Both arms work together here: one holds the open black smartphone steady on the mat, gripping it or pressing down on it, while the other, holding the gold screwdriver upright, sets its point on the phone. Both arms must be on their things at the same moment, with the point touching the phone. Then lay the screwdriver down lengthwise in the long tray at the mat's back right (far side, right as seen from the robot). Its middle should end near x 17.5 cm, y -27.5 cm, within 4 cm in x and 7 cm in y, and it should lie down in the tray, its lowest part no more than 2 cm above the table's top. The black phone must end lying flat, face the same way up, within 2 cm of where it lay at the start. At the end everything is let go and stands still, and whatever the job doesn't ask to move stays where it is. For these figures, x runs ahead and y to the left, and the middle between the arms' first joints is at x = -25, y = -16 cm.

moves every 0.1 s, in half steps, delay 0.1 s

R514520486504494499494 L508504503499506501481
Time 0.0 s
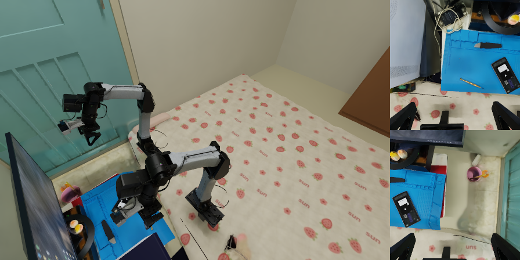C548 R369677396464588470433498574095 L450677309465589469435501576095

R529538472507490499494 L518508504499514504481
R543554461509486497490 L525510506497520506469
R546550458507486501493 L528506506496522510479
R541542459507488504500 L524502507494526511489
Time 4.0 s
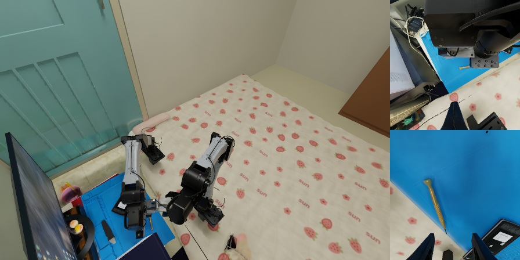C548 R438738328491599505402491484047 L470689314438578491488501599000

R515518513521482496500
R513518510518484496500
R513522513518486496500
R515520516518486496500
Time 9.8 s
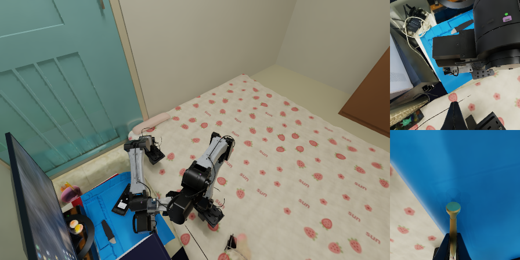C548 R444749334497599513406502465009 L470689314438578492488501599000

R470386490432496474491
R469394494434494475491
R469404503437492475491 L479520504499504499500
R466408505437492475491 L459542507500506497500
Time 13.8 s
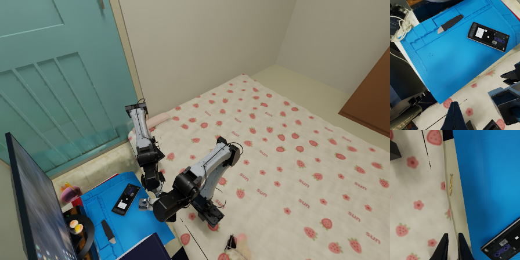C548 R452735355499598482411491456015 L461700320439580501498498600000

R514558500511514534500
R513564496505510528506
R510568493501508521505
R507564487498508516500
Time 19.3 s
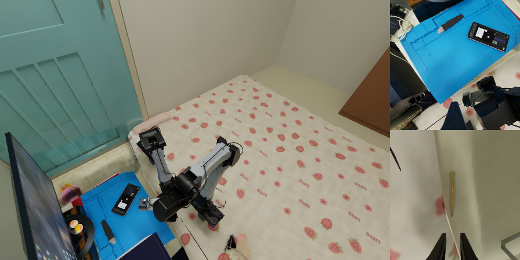C548 R457782352478597487412475461019 L461700320440580501498498600000

R496514479497498500500
R497514477
R497512475
R497512475
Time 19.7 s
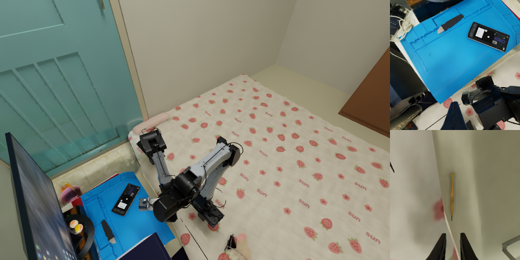C548 R457785352478597487412475461019 L461700320440580501498498600000

R497512475
R496512476
R496512476
R496514476
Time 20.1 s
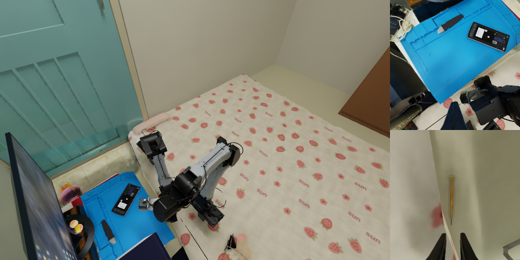C548 R457788350478597487412474461019 L461700320440580501498498600000

R496514476
R497512477
R496512479
R493512479
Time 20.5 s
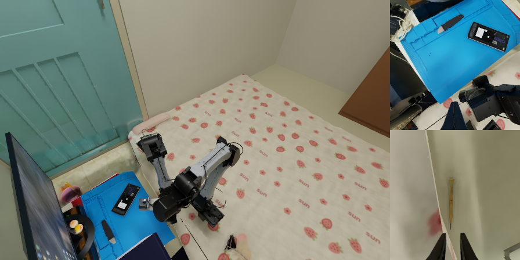C548 R456790349478597487412474461019 L461700320440580501498498600000

R493514479
R493516479
R495514477
R494512483
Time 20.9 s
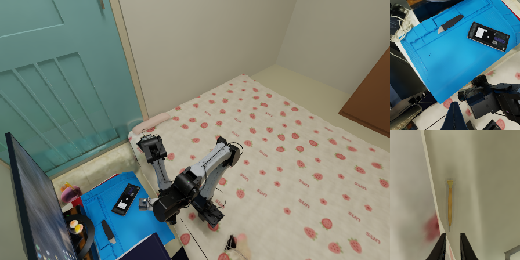C548 R456792349478597488412474460019 L461700320440580501498498600000

R494512483
R500500500500500500500
hold
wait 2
R497496497500500500481
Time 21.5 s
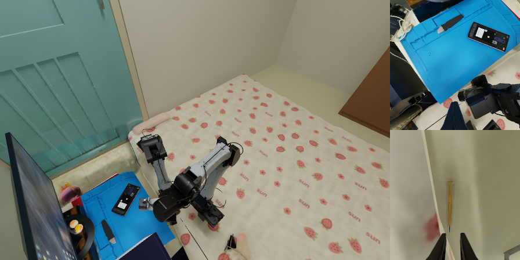C548 R456792349477597488412474460019 L461700320440580501498498600000

R497492497500500500481
R493494493499500504495
R489496489499500507500
R490496490499500507500
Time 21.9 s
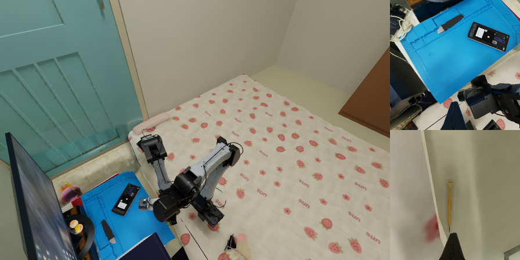C548 R455792348477596487412474460000 L461700320440580501498498600000

R493496490
R496498493
R496504493
R496510493
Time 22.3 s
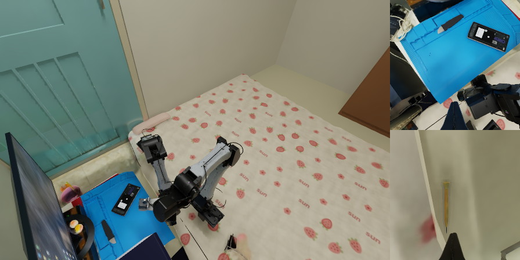C548 R455791348475596486413471460000 L461700320440580501498498600000

R497510494
R496512493
R497512489
R499510487
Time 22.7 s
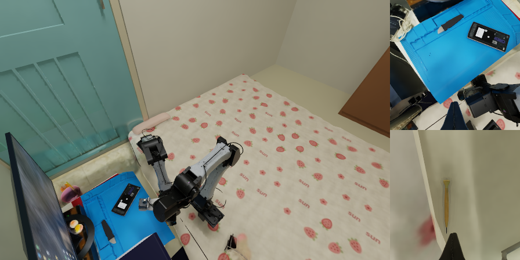C548 R454793348474596487413471460000 L461700320440580501498498600000

R497512486
R496512484
R497510483
R497512486
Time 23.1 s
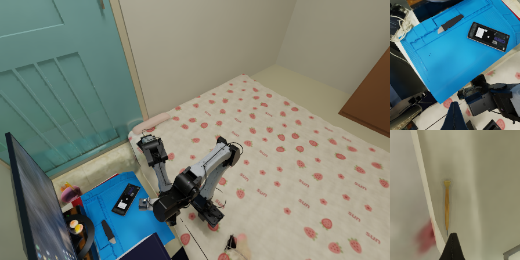C548 R454795349474596488413471460000 L461700320440580501498498600000

R499512484
R499510484
R497510486
R496512484
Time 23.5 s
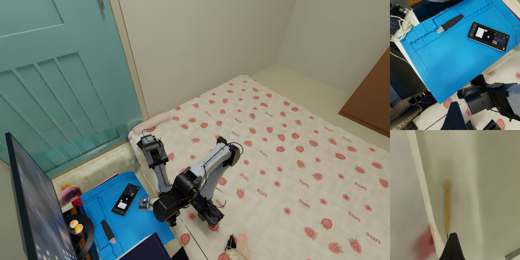C548 R454797348474596488413471460000 L461700320440580501498498600000

R496510484
R497512486
R497514486
R497510486
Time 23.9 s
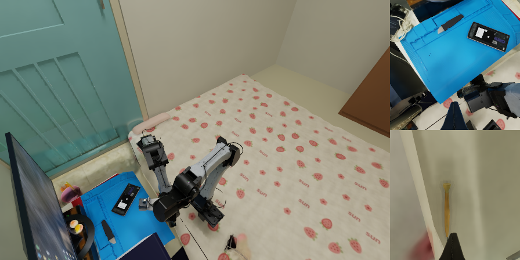C548 R453799348474596487413471460000 L461700320440580501498498600000

R499514487
R499516490
R500514492
R501518493
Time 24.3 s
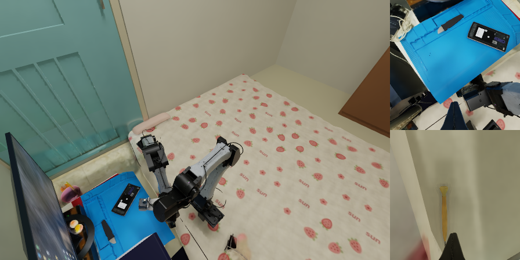C548 R452801347473595486413470461000 L461700320440580501498498600000

R503520494
R506518494
R506514497
R508510500503498494500
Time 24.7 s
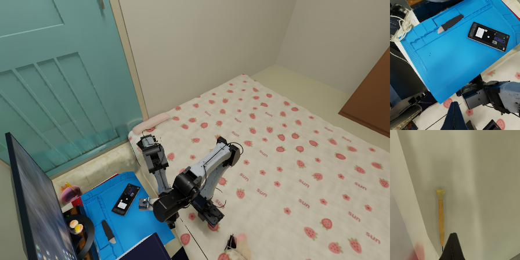C548 R451802346472595486414468461000 L461700320440580501498498600000

R508510500503498494500
R510510501503498494500
R510510501503498494500
R510510501503498494500
R508510503504498493500
R508510503504498493500
R507508501503500494500
R508508503503500494500
R508508503503500494500
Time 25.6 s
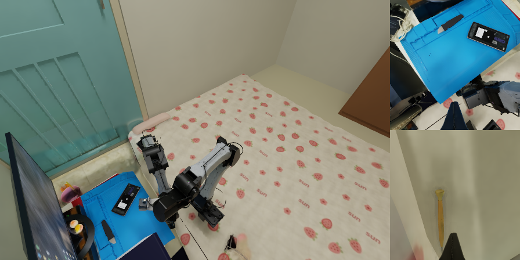C548 R451802346472595485414468461000 L461700320440580501498498600000

R504504499504498496500
R501502496
R500498492503496497500
R496494490
R500494486
R504494482
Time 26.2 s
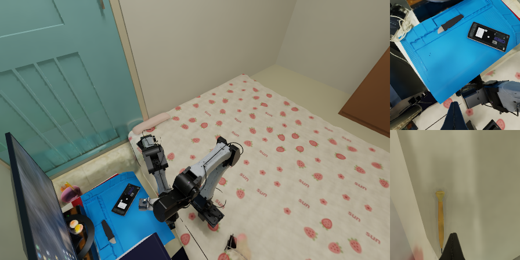C548 R451803345472595486414469460000 L461700320440580501498498600000

R507496479
R506498483
R506502489503498500500
R506502492
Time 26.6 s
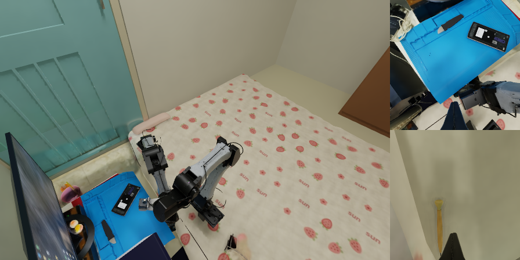C548 R452802342473595484414469460000 L461700320440580501498498600000

R506500489
R507498487
R509498486
R509500486
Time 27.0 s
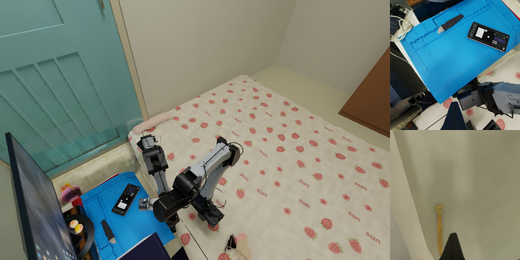C548 R453802340473595484414469460000 L461700320440580501498498600000

R509500489504498501500
R507500490506498500500
R507500490506498500500
R507500487
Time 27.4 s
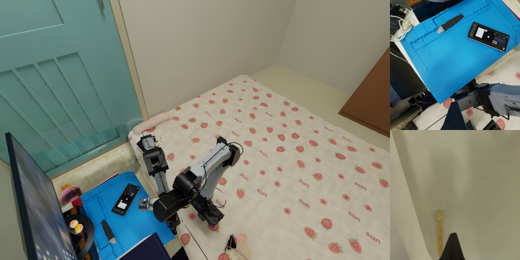C548 R454802337473595485414469460000 L461700320440580501498498600000

R509500489
R507500490
R509500492
R509500492
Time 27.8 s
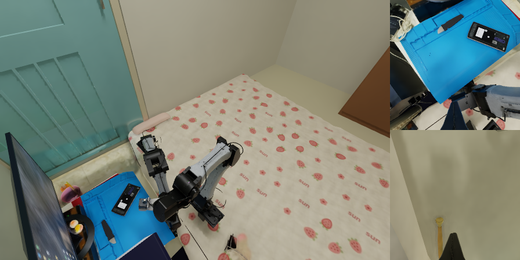C548 R455802335473595485414469460000 L461700320440580501498498600000

R509500489
R510500487504496501500
R510498487
R510498487
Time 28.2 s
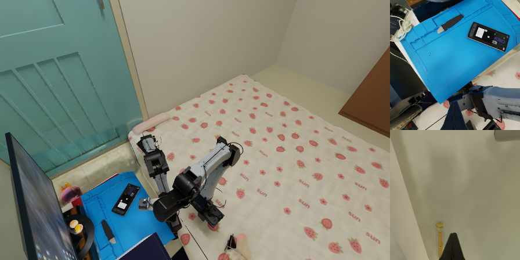C548 R456803333473595485414469459000 L461700320440580501498498600000

R509498489
R509498489
R506504492
R501508493
